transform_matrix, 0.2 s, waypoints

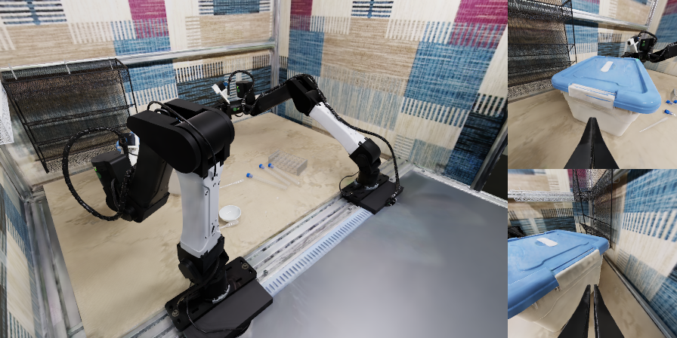R 603 -62 159, 27 96 -4, 96 -27 -5, 6. L 356 292 172, 83 -55 -12, -55 -83 0, 0. Camera -327 460 564, 65 -54 -54, -64 -77 0
right matrix: 0.064 0.962 0.267 0.603 0.028 -0.269 0.963 -0.062 0.998 -0.054 -0.044 0.159; gripper: 0.006
left matrix: 0.102 -0.553 0.827 0.356 -0.064 -0.833 -0.549 0.292 0.993 0.003 -0.120 0.172; gripper: 0.000

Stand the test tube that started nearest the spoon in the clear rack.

right matrix: 0.219 0.933 0.286 0.561 0.180 -0.327 0.928 -0.120 0.959 -0.152 -0.240 0.162; gripper: 0.021
left matrix: 0.174 -0.626 0.761 0.293 -0.177 -0.779 -0.601 0.257 0.969 -0.031 -0.246 0.184
